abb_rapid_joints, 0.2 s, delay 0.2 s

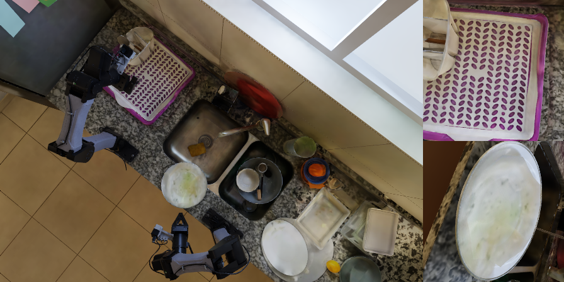R joints 147 80 47 -74 48 31, -63 -126 256, 57 50 -65, 56 34 75, 25. L joints 14 76 100 -85 7 10, 272 360 458, 49 1 -87, 4 -100 1, 92. Camera 208 -82 1473, 6 4 -100, 62 -79 0
T_ROB_R: MoveAbsJ [146.5,79.7,46.6,-73.9,47.6,30.6], vmax, fine, tool0;
T_ROB_R: g_MoveTo 24.8;
T_ROB_L: MoveAbsJ [13.5,75.7,99.7,-84.7,6.9,10.0], vmax, fine, tool0;
T_ROB_L: g_MoveTo 92.0;

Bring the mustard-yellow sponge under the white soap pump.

T_ROB_R: MoveAbsJ [91.9,66.8,59.0,-64.3,14.2,-33.5], vmax, fine, tool0;
T_ROB_R: g_MoveTo 26.0;
